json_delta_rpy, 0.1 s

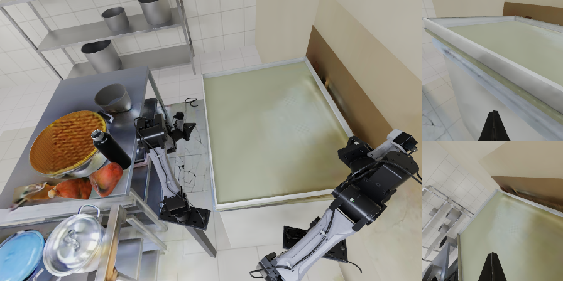R 215 -283 699, 98 3 -21, -12 -73 -67, 0. L 450 335 397, 84 -50 -22, -49 -86 11, 0. Camera -220 -49 1243, 55 25 -80, 24 -96 -14

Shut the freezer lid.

{"right": {"position": {"x": -0.5, "y": -0.3, "z": 0.0}}, "left": {"rotation": {"roll": 0.1, "pitch": 0.0, "yaw": -0.1}}}
